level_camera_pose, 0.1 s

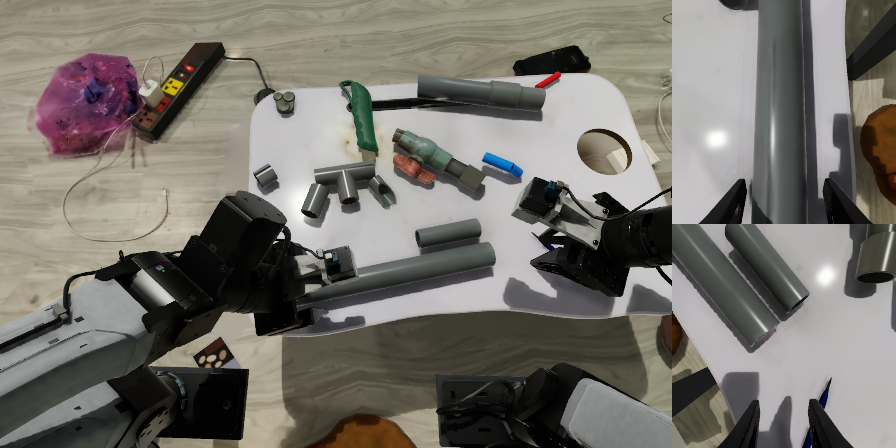R 265 495 138, -35 92 15, 47 3 88, 37. L -40 534 93, 56 82 10, 20 -2 -98, 57. Camera 556, -2 94 34, 100 2 0
R566624285465592515547503588037 L490634273556582510520498402057

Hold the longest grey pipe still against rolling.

R570623287455583534556496583038 L490633275556582513521501402056
